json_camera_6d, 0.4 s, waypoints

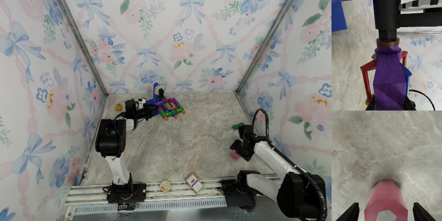R 444 254 834, 19 46 87, 70 55 -44, 65. L -57 -13 899, 84 -29 46, 16 -68 -72, 28. Camera 859, 1 -62 -78
{"right": {"position": [0.444, 0.254, 0.834], "rotation": [0.685, -0.696, 0.216, 0.704, 0.554, -0.444], "gripper": 0.065}, "left": {"position": [-0.057, -0.013, 0.899], "rotation": [-0.518, -0.677, 0.523, 0.157, -0.677, -0.719], "gripper": 0.028}}

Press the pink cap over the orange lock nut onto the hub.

{"right": {"position": [0.441, 0.260, 0.837], "rotation": [0.682, -0.691, 0.239, 0.711, 0.551, -0.437], "gripper": 0.066}, "left": {"position": [-0.057, -0.013, 0.899], "rotation": [-0.518, -0.677, 0.523, 0.157, -0.677, -0.719], "gripper": 0.022}}
